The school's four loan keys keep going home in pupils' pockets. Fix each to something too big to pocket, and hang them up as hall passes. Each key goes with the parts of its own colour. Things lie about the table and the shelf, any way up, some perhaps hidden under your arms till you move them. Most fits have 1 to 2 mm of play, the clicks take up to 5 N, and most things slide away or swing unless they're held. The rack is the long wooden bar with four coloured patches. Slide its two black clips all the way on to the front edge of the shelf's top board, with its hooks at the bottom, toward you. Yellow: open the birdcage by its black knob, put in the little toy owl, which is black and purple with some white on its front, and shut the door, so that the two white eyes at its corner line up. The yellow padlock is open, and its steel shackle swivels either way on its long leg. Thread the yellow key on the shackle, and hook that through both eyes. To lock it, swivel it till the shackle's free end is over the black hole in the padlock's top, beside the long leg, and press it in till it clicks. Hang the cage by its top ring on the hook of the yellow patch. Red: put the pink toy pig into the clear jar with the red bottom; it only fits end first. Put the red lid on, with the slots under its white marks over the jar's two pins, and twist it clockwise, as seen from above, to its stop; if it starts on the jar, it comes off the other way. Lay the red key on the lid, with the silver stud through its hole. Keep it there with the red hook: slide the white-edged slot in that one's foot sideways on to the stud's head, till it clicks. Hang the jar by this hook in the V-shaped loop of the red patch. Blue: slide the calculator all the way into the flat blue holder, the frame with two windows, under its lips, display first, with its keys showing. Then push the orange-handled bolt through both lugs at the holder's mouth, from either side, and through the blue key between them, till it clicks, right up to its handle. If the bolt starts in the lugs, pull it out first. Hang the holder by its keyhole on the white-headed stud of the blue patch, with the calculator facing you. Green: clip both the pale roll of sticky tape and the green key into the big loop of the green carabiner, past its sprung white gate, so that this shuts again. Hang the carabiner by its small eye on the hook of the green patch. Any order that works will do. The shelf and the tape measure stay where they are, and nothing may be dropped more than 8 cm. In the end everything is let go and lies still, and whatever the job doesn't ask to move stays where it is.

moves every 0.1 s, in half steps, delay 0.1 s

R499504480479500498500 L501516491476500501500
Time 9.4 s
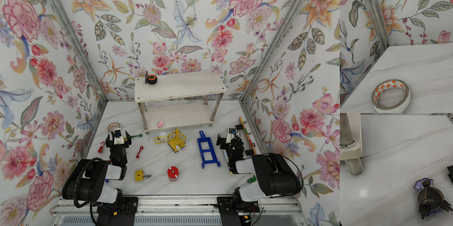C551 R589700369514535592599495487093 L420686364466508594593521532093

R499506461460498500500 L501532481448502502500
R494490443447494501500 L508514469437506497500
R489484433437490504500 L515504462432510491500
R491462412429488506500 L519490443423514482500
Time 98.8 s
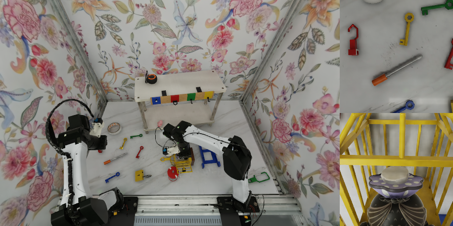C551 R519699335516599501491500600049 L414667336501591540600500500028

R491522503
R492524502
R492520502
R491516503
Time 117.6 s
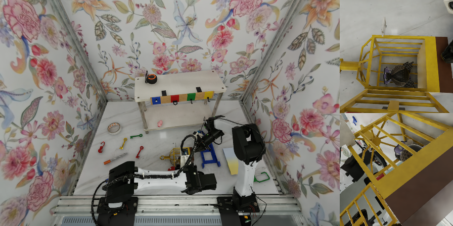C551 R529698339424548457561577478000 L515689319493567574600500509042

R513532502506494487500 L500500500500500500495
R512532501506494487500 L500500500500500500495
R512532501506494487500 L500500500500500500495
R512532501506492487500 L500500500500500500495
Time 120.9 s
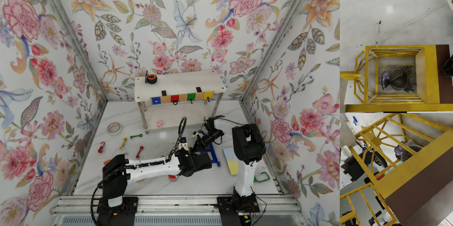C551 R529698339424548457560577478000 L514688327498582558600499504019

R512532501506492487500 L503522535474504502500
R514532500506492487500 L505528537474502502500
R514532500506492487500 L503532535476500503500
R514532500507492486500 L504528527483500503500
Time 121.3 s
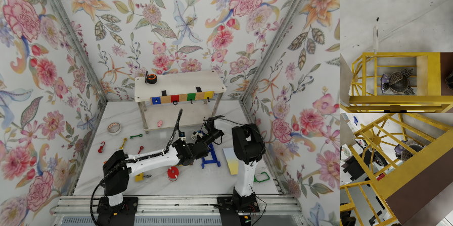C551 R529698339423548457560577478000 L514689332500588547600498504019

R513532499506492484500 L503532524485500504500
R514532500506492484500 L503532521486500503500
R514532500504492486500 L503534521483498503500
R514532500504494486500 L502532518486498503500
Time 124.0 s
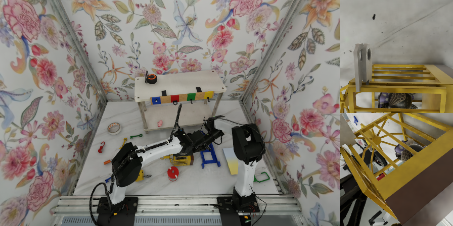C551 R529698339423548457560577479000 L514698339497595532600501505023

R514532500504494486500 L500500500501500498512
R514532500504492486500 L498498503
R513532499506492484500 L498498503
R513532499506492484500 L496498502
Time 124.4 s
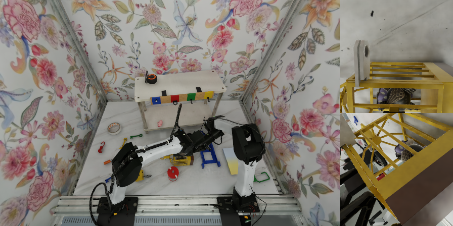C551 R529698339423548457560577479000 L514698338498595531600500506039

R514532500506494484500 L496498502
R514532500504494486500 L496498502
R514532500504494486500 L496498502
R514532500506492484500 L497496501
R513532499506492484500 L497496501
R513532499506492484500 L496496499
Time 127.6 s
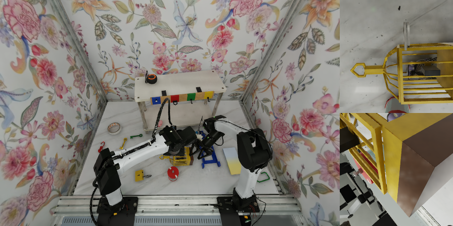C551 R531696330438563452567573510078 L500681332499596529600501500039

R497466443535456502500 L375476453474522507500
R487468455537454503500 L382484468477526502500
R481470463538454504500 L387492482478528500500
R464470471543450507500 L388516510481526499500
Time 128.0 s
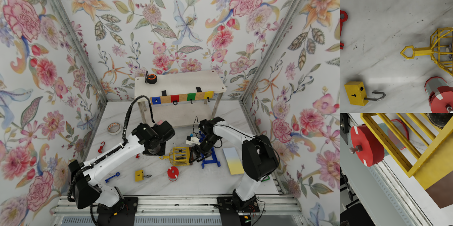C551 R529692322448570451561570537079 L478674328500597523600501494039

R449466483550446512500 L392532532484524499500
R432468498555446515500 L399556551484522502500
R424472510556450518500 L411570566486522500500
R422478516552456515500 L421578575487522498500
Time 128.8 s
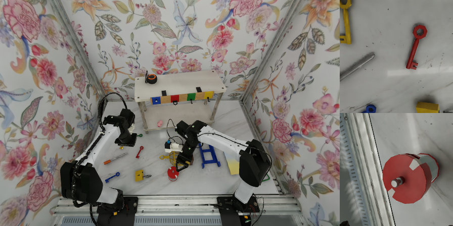C551 R507689316463584460523549584079 L440687344497599510599504490039

R391502531553468514500 L421582579486510493500
R382506530553472514500 L423576588490508493500
R376510528553476514500 L421572594493508493500
R369516521551478514500 L453552567497508493500
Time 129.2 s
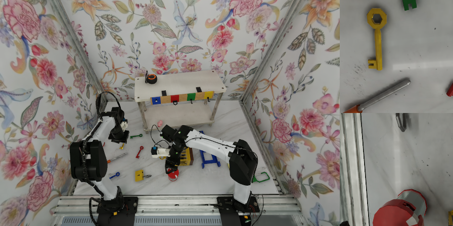C551 R492693316466590471505532595079 L425699355497600500599503490039

R366522514549480513500 L482534541500508493500
R361522499548480515500 L504518515500508493500
R360520486548480518500 L511512512500506493500
R398500495537488517500 L511512512500504493500
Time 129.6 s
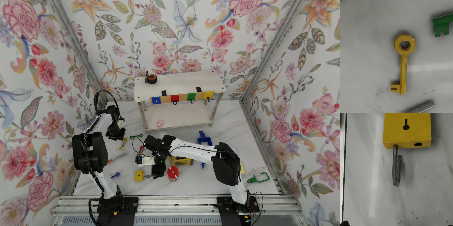C551 R474701313468593484490514599079 L419703361497600500599503488039

R433482511528496516500 L511512512500502493500
R463466526519504515500 L509512511500502493500
R472462534514506514500 L508512506
R474464528513506513500 L505510503
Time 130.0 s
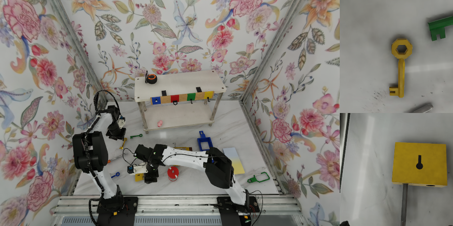C551 R466705309468594490483505598079 L419704362499600500599501487039

R474464521510504514500 L502504501
R477468516508504513500
R486478510504502508500
R494482506
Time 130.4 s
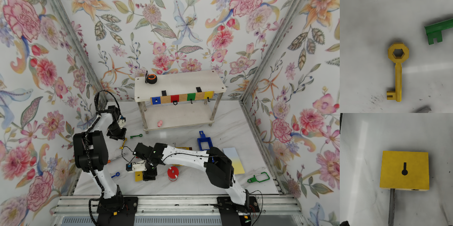C551 R464702312464593494484500599079 L420705362500600500599500486039

R496484502
R500490500
R503494499
R503494499
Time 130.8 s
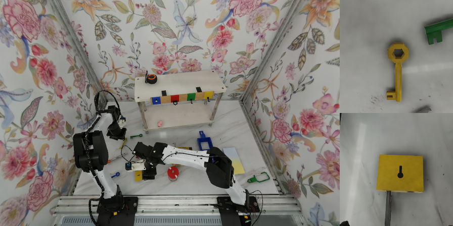C551 R463701313463593495485499599079 L420705362500600500599500486039

R501494498
R501494498
R501494498
R501494498
R501494498
R501496498
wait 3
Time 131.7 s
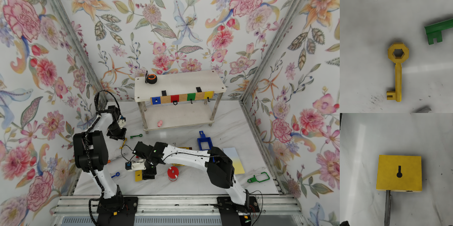C551 R463700313462592495485499599079 L420705362500600500599500486039

hold
R488518499501500503500 L499520504501500503500
R473532501500502507500 L498540511504500505500
R473532501500502507500 L497540508
R477550499 L498548499498500503500
R483566496 L501544496
R487578494496500495500 L500546493495500504500
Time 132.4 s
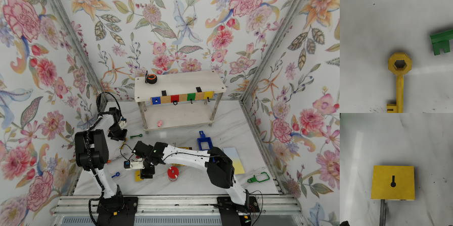C551 R460700314457590497487497599079 L420710363500600501599500486039

R492574494497498493500 L501536491
R493578493496498492500 L501530491
R495574489496498492500 L501526491
R495574489496498492500 L501528488
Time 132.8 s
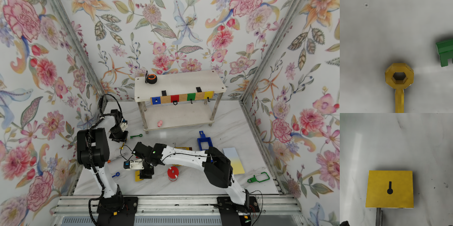C551 R458703314456590497487497599079 L420714363499600500599501486039

R496576488496498492500 L501528488495498504500
R496576488496498492500 L501528488495498504500
R497576486496498492500 L501528488493498503500
R497572486496498492500 L501524488495498504500
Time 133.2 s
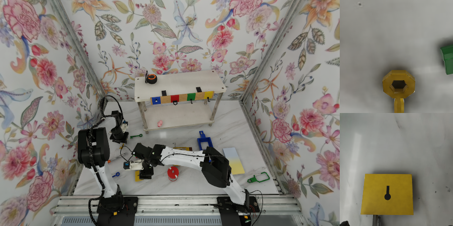C551 R458705315456590497487497599079 L420717363499600500599501485039

R498566484496496492500 L501520488
R500562486496496492500 L501514488
R502558487496496492500 L501512488
R502556487496496492500 L501510488
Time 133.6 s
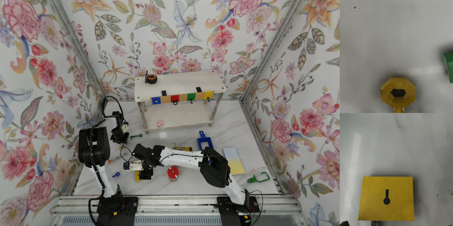C551 R457707315456590497488497599079 L420719363498600499599502485039

R502556487496496492500 L501510488
R502558487496496492500 L501508488
R503552485496498492500 L500506493
R503532488496498495500 L500506493
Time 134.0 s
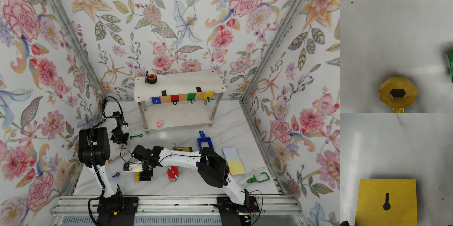C551 R457712314458591496487498599079 L420719363498600499599502486039

R499508494 L500506493
R496492499 L500506493
R498492503 L500506493
R501494503 L500506493
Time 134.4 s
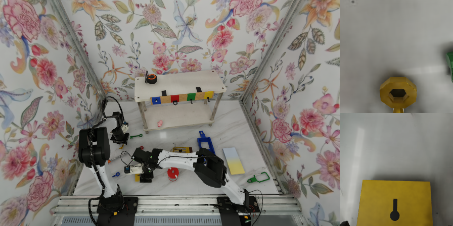C551 R457715313460591495486500599079 L420719363498600499599502486039

R501494503 L500506493
R501494503 L500506493
R501494503 L500506493
R501494503 L500506493
R501494503 L500506493
R502494501 L500506493
R500494500 L500506493
R500494500 L500506493
R500494500 L500506493
R500496500 L500506493
R500496500 L500506493
R500496500 L500506493
R500496500 L500506493
R500496500500500500460 L500506493497500501460
R500496500500500500460 L500506493497500501460
R500496500500500500460 L497504493497500501483
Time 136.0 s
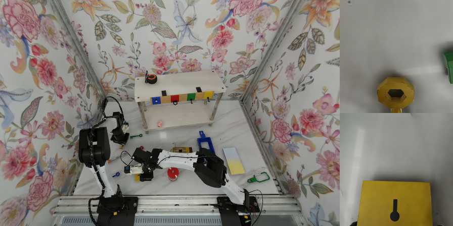C551 R457715312460591494486500599058 L420719363498600499599502486012

R499496502502500501460 L500504493497500501493
R500496500502500501460 L500506493497500501493
R500496500500500500460 L500506493497500501493
R501496503 L500504493
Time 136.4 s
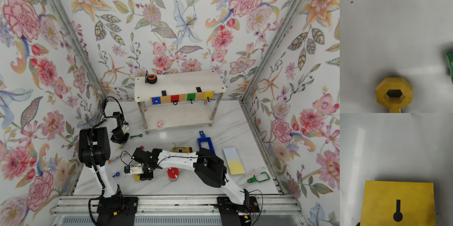C551 R457715312460591494486500599054 L420719363497600499599503486007

R501496503 L500504493
L500504493
L500504493
L500506493
L500504493
R497496501 L500504493
R497496501 L500504493
R497496501 L500506493
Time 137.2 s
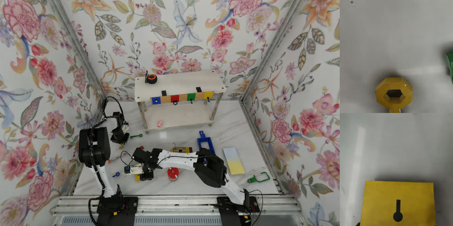C551 R458715312461592494486500599054 L420719363497600499599503486007

R496496502 L500504493
R496496502 L500504493
R496498502 L500504493
R496498499 L500504493
R496498499 L500504493
R497498501 L500506493
R496498502 L500506493
R496498502 L500504493
R497498501 L500504493
R497498501 L500504493
L500504493
L500504493
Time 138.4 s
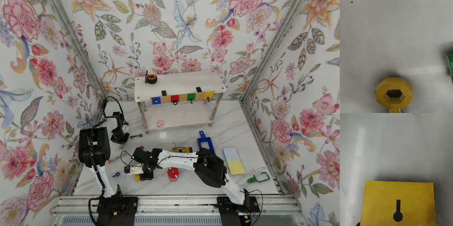C551 R457715312460592494486500599054 L420719363497600499599503486007

L500504493
L500506493
L500504493
L500504493
L500506493
L500504493
L500504493
R488472499501496506490 L503482478489500498493
R474444499503494514490 L504458462483498496493
R458430498504486529490 L504424464485498497493
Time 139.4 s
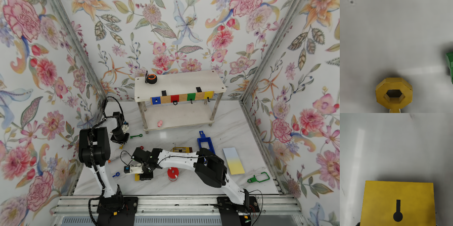C551 R457714313459591494486500599054 L420719362497600497599503486007

R449428497504480541490 L503390481492498497493
R462446489505476547490 L501352513507500500493
R479474481502474547490 L499330526516498501493
R498486477503472545490 L497322527518490502493
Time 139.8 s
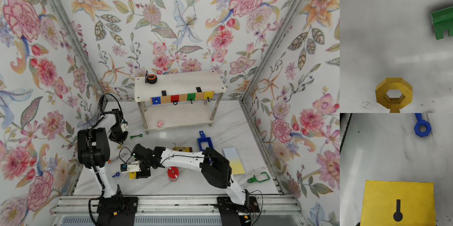C551 R452703311443582492479494598054 L420708360498600492599501486007

R502476479506472549490 L496326521517480504493
R502454489510472554490 L492350509518462505493
R504434498515472558490 L489372498521448504493
R507422512521474559490 L492446451505438503493
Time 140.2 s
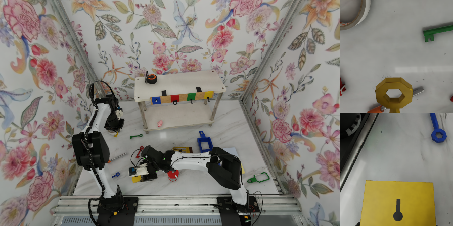C551 R457702308431571486469489595054 L419686367496600502600505497007

R514424522523476559490 L492500418494432501493
R522426529527478557490 L495544398487428498493
R527428532530480553490 L495566403485424497493
R532426531532482553490 L513570422491424499493
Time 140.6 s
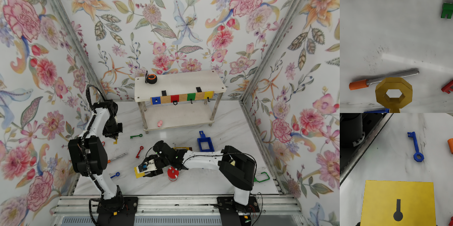C551 R462693312417553485466473590054 L420690353496599491596507527007

R537424527535482552490 L533570436496426499493
R543426522539482550490 L573552462504442498493
R547430517542484549490 L606536489512458496493
R551428510548482551490 L625516518521474494493
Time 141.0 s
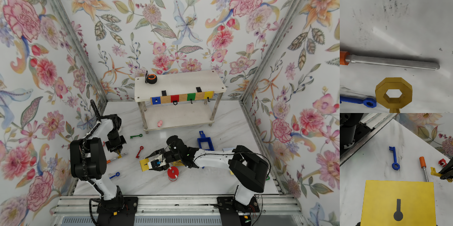C551 R471683317407536487470452583054 L425704339498598479583513554007

R554426502552482551490 L629506530523482494493
R569426498559482551490 L618498535523484494493
R583426495565486550490 L610496533521486494493
R590442490562490544490 L599498528516488494493
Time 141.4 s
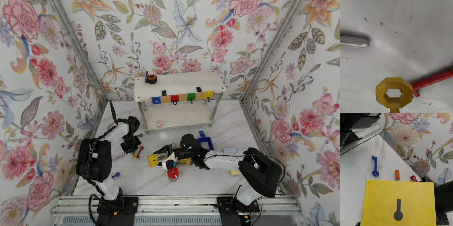C551 R482673319402517488479429567054 L445708341499599487582508557007

R592456489558494539490 L590498526514488493493
R578468484554496531490 L585498530514488493493
R567476482547498527490 L584494536514490493493
R555476482545500523490 L584492539517492492493
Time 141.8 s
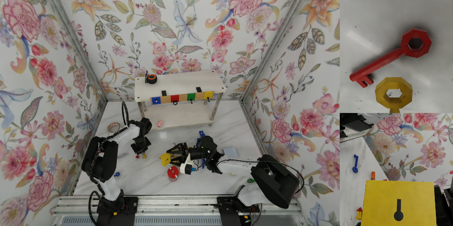C551 R497666317401502489493411546054 L459711342499600492581506559007

R554478483543504522490 L584494539516494491493
R534486492532504514490 L576504534513496492493
R517496497519502508490 L568512531512498493493
R501506503508502503490 L545528523509498494493
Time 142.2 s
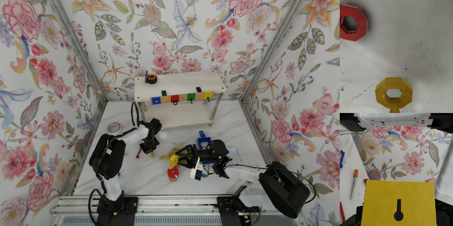C551 R505662314401494489503404527054 L470713345500600496581502559007

R497514508 L526536515506498494493
R499518509 L513524513505498496493
R498518511 L507512507
R498520511495504497490 L506498509
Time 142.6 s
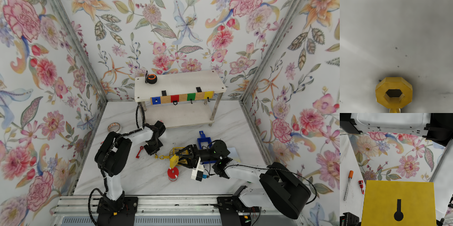C551 R505661313401492487505403523054 L474719346501600497581501559007

R498516511495504497490 L505496511
R499510509 L505496511
R498502506 L505496511
R499502504 L506496509
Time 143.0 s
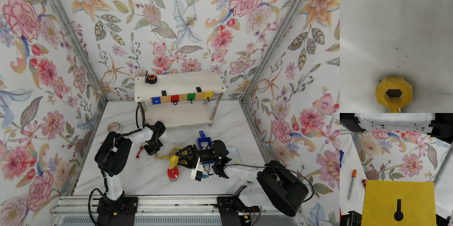C551 R505663314401493488503403525054 L474719346501600497581501559007

L506496509
L505496511
L505496511
L505496511
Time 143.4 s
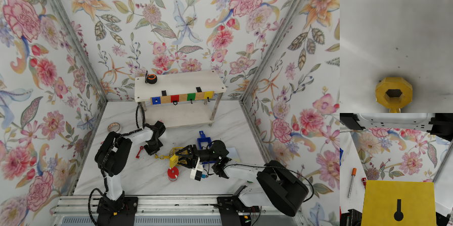C551 R505663314401493489504403525054 L474719346501600497581501559007

L498496499498498499514
L492496487493498503514
L498472489493500500512
L501448491495502497500
L521422502501504484540
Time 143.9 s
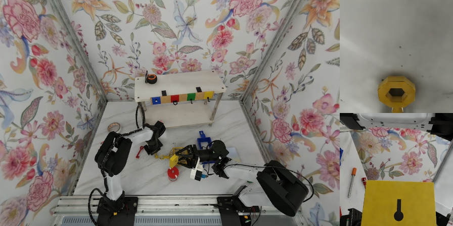C551 R505663315401493489504403525054 L473719345500600496580502559020

L541400515511506469540
L544392503515508455540
L540394483517510446520
L530406465516510443510
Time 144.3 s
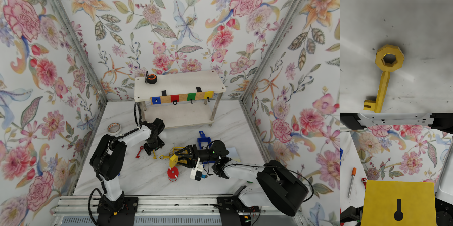C551 R505663314401493489504403525054 L477709345511599499581491558074

L527420456513512444500
L535422458514512440500
L542416466516514436500
L550404464520516427500
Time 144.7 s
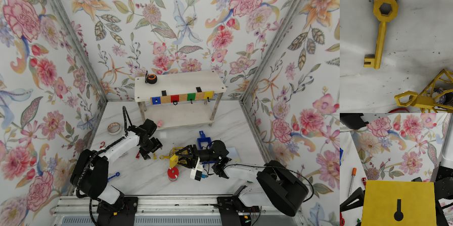C551 R505663314401493489504403525054 L478700337534594503577470556079

L554392462521516421500
L553378453525516411500
L550366449530516405500
L544364445531516406500
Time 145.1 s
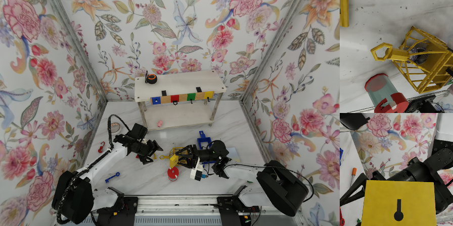C551 R505663314401493489504403525054 L482690329563577508564442550079

L538366443532516408500
L532376452530516419500
L529386457528514429500
L525396459528514437500
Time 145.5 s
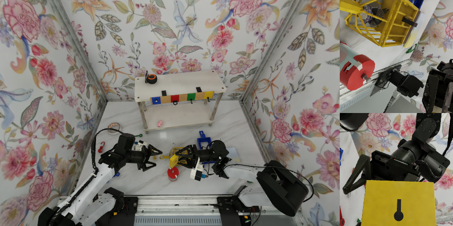C551 R505663314401493489504403525054 L486678319587547513538418542079

L522402457527514441500
L520410451528516444500
L520412448527518446500
L517420461525516459500
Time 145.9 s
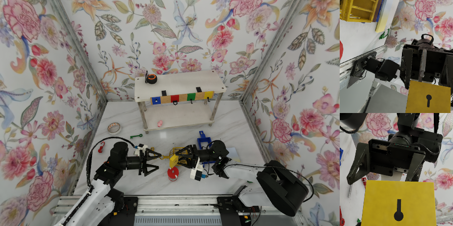C551 R505663314401493489504403525054 L488671313596523515517408536079

L511430476522512471500
L507434490522510481500
L504446491522508486500
L503454488519508489500
